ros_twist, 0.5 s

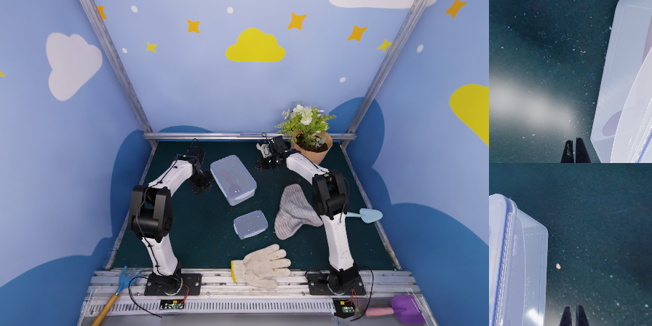R 517 -27 77, 36 57 -74, 46 -80 -39, 0. L 374 204 80, 15 -25 -96, 53 -80 29, 0. Camera -124 52 876, 64 -1 -77, 0 -100 1

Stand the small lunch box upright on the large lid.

right_twist: {linear: {x: -0.077, y: -0.040, z: 0.065}, angular: {x: 0.00, y: 0.00, z: 0.01}}
right_gripper: {position: 0.000}
left_twist: {linear: {x: -0.044, y: -0.021, z: -0.004}, angular: {x: 0.00, y: -0.25, z: -0.37}}
left_gripper: {position: 0.015}
